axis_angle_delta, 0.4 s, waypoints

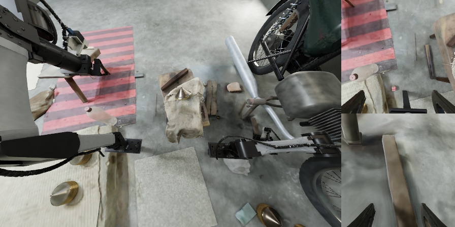R 156 -715 49, 70 -33 -63, -23 -94 24, 66. L 272 360 583, 47 2 -88, 2 -100 -1, 93. Camera -39 5 884, 40 4 -92, 5 -100 -3

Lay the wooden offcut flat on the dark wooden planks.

right position: 0.3 -1.2 -1.1; rotation: -0.27 0.51 -0.82 2.1; gripper: 6.5
